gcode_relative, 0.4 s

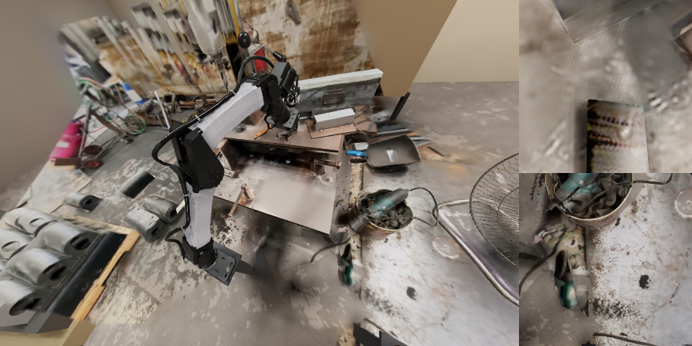R 277 -357 300, 46 -1 -89, 1 -100 1, 92. L 527 177 187, 51 -9 -85, -17 -98 0, 50. Camera 53 3 549, 49 41 -77, 42 -88 -21

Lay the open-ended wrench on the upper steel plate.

T2 G91 G1 X0.1 Y-1.0 Z1.1 A0.1 B-0.2 C0.3 S73.1
